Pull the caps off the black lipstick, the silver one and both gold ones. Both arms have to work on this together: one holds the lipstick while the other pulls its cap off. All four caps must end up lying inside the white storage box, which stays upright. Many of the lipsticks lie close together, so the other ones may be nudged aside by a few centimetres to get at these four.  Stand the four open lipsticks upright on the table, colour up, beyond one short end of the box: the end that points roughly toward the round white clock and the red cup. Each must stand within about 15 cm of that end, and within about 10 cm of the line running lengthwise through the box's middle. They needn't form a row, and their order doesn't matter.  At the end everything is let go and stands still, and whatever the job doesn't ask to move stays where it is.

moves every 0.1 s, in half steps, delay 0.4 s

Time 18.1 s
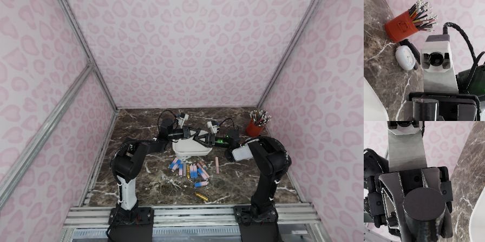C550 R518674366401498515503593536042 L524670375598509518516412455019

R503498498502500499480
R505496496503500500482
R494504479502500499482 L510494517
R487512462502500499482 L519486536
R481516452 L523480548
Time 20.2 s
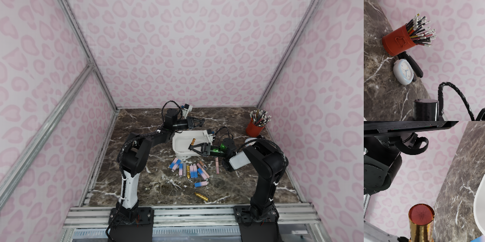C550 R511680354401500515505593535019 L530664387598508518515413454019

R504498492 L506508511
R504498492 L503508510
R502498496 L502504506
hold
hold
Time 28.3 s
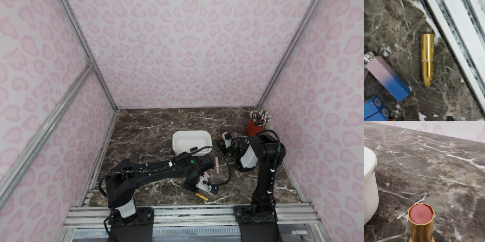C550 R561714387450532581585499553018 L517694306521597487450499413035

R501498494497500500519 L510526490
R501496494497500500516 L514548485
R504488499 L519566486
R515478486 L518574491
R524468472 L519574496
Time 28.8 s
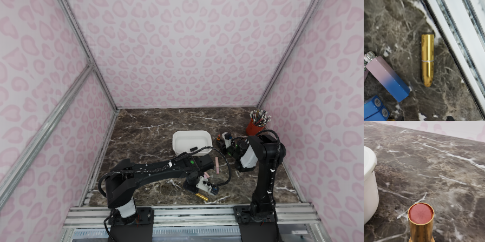C550 R561714387450533580584499554027 L517695305521597487451500413035

R531462462 L517562502
R532452466507502502500 L517552502
R528448477511500502500 L512544503
R521442484516498501500 L511540502
R516440491518498501500 L507538500
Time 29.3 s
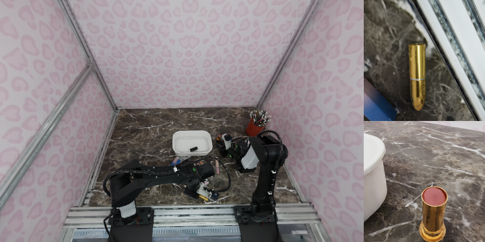C550 R561715383450537578584501554036 L519705302520597487451499413035

R512436496523496500500 L506538501
R511434502526496501500 L503536500
R511430504527496500500 L501532502
R509430508529496498500 L500528500
R508428511530496500500 L500526500
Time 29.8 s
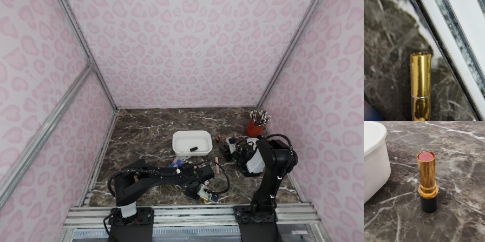C550 R566715375451543576585506552036 L520711302522597488451500413035

R507426512532496499500 L500526500
R508426514532496499500 L497524500
R505426516532496499500 L497522500
R503430520533496497500 L496520498
R501434522532496499500 L497518500
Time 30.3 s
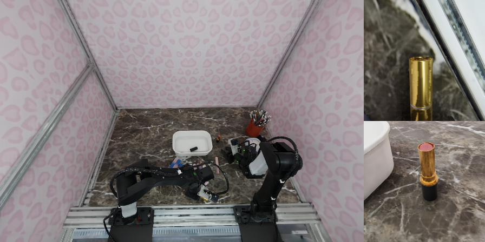C550 R568714371451545575586508551036 L521714302523597488451501413035

R502434523532496499500 L496518498496498505500
R502434523533496497500 L496518498496498505500
R502434523533496497500 L497516500
R502438523530496497500 L497510500
R501444522527498500500 L497510500
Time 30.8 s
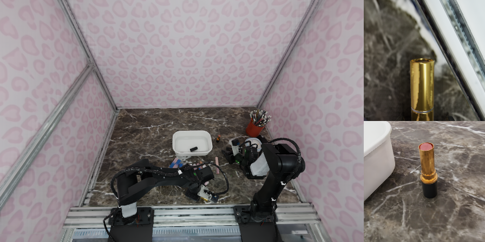C550 R568713370451545575585509551036 L521714302523597488451501413035

R500458517522498499500 L497510500
R500472513514500499500 L499510498
R500482510510500500500 L499510498
R500488507507500500500 L499510498
R501494504 L497510500
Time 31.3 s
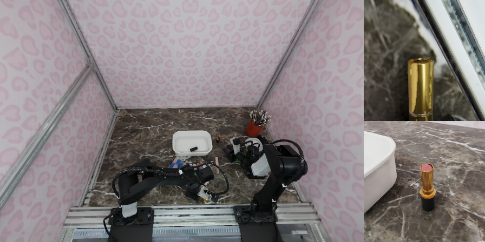C550 R569708372450538577585504553036 L521715302522597488452500413035

L497510500
L497510500
R500506500 L497510500
R500506500 L499510498
R500506500 L497510500
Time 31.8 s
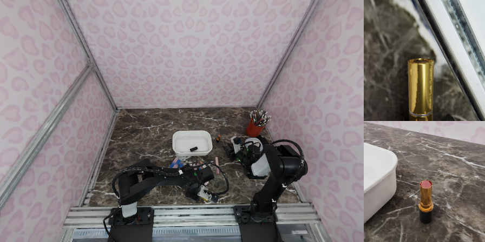C550 R569705373449533579584500554036 L521715302522597488452500413035

R500506500 L499510498
R500506500 L497510500
R500504500 L497510500
R500504500 L497510500
R500504500 L499510498
R500504500 L499510498
R502504499 L499510498
L497510500
L497510500
L497510500
R500498500500500497500 L497510500500500503465
R502494499505498494500 L496508501500500503465
R503488498510498490500 L495508504500500503484
R506480498516496488500 L495508504500500503484
R508474497519496486500 L495494504500500503484
R508468494524494485500 L497478502
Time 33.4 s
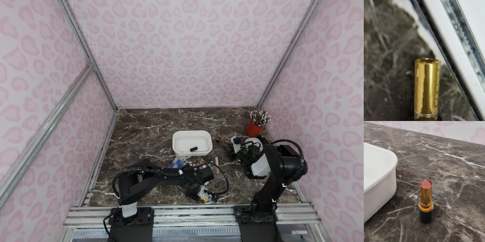C550 R568705373449534579584500554036 L521715302522597487452500412016

R506462491525492484500 L501454512494490502490
R504460489526492485500 L506432518487478500490
R504458489526490485500 L517416532480466497490
R503460488526490485500 L519410536474458495490
R503462488526490485500 L521412537468454494490
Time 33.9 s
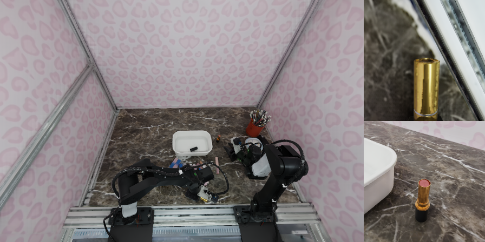C550 R570705373450533580583491555036 L520715302521597487452499412017

R502462486525490484500 L519420536464454492490
R502464486525490484500 L521430537460454493490
R502462486525490484500 L523440540458456494490
R502464483525490484500 L527448542456458495490
R502466483525488484500 L527450542455458494490
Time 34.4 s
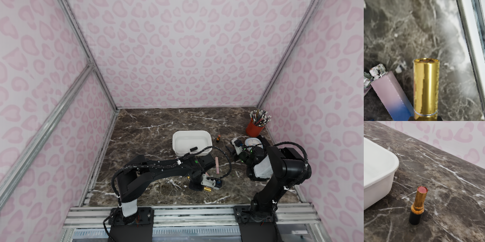C550 R572701372450528582580478556036 L524703310527595483472491404017

R502466483525488484500 L527450542454460492490
R502466483525488484500 L528450544454460489490
R500466483525488484500 L531450547454460489490
R500466483525488484500 L532452549453460491490
R500466483524488485500 L533452550452462489490
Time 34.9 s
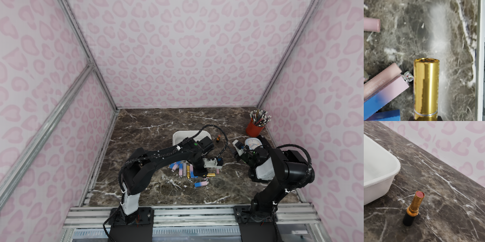C550 R574697371449524583574464556036 L530694322537589474500472404017

R501468482524488485500 L531454552452462489490
R500468480522488483500 L530454550449464489490
R500470480522488483500 L531454552449464489490
R499470478522488483500 L533454553449464489490
R499476478521488484500 L531454554447464490490
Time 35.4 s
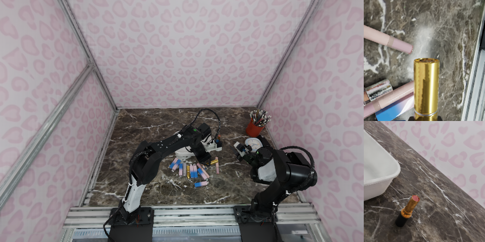C550 R575693369447519583568451555036 L536688335550580466522450416017

R499478478518488484500 L531456554447466490490
R497474480520488483500 L529456556446466491490
R496472481520488483500 L528458554446466491490
R494478479518488484500 L527458550444466492490
R493482480515488486500 L525462544444466492490
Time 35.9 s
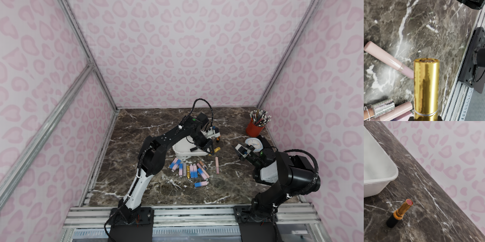C550 R577689368444515582560439552036 L542683348563567461537430439017

R492484483515488486500 L523464538443468491490
R488482487515488486500 L522466529442468493490
R484482489514488485500 L523466530446468491490
R482482496516488485500 L524466529450468490490
R480482500516488485500 L522468526450468490490
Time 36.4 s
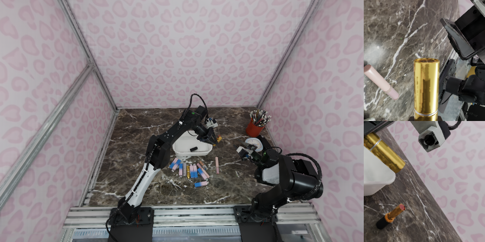C550 R578684366441510580551427546036 L548680360574554460546416471017

R484488502512490489500 L516454521466476488490
R481492502510490490500 L517426520480480483490
R482494503508492491500 L520408520486482481490
R481496502507492492500 L518412517488484481490
R482496503507494492500 L517426510490488483490
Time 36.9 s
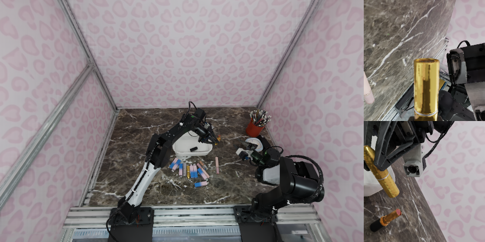C550 R576682365438508578542419542036 L551686364580544460552416513017

R482498506505494494500 L520436503491490484490
R482500506505496496500 L517440500492494486490
R489500506 L513436500499496486490
R494500502 L509434498505500486490
R497494502 L505436494508502487490
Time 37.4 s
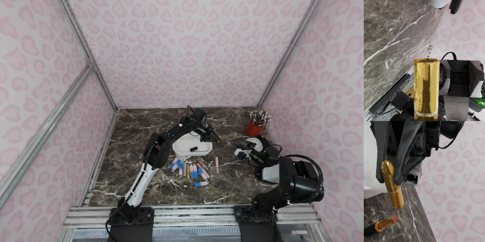C550 R574680366435507576536415539036 L554683367586538465548418531017

R497494502 L504438495508504487490
R497494502 L502438496509504486490
R498496501 L502444496509504488490
L500460497506504491490
L502482499504502495490
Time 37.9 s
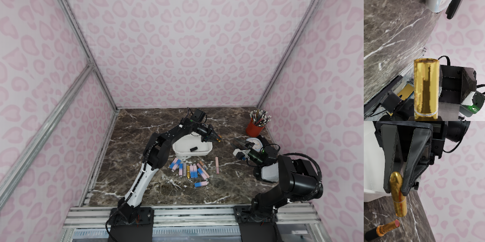C550 R572681366434507574534414539036 L556683368587535467547420537017

hold
L501504502
L501504502
L501504502
L500506500
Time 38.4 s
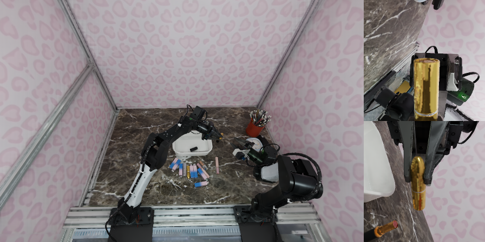C550 R572680367434507575534414538036 L556675367589532467542416534017

L500506500
L500506500
L500506500
L500506500
L500506500
L500506500
L500506500
L500506500
L500506500
L498506501
L498506501
L498506501
R492500506 L498504501
R482500513 L498504501
R470500523 L498504501
R468500534 L498504501
R467502543 L500504500
R470504543 L500504500
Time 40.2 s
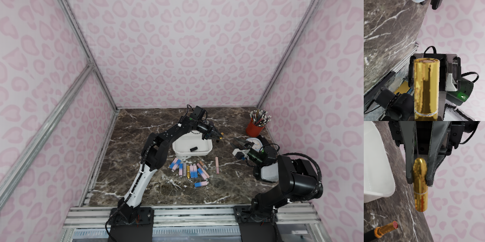C550 R571680367434507574534414538036 L556675367589531467542415533017

R483502533497506500500 L498504501
R488502531498506501500 L498504501
R490504530496506501500 L500504500
R489508526494504502500 L500504500
R488508521494504502500 L500504500
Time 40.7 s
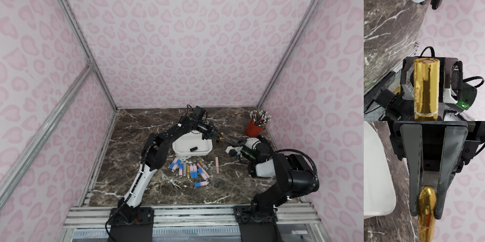C550 R562680371432507573532413538036 L556675367589531467542415533017

R493512520494504502500 L500504500
R490514520493504500500 L500504500
R491512522494504502500 L500504500
R490510520494504502500 L498504501
R492512519494504502500 L500504500
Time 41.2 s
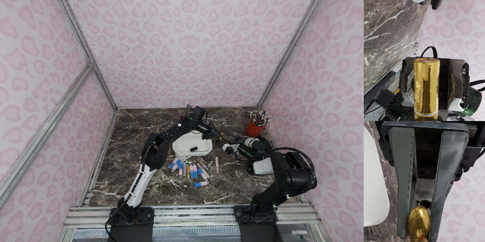C550 R559679374432506573532412536036 L556675367589531467542415533017

R496510515494504502500
R501510514494504502500
R504510512494504502500
R503510510494502502500
R503510510494502502500
